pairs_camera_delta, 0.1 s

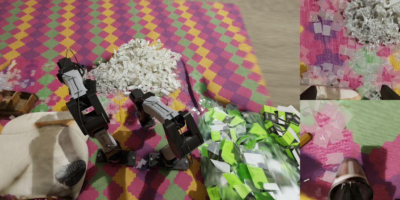R -22 130 915, -1 52 86, 36 80 -48, 5. L -343 -51 921, -4 21 98, 99 -8 6, 88. Camera 907, 2 -51 -86

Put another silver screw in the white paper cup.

R: position x=-4 y=-8 z=-8 rotation rx=+2.2 ry=-1.6 rz=+1.0 grip=+13 | L: position x=+0 y=+0 z=+0 rotation rx=+0.0 ry=-0.1 rz=+0.0 grip=-1
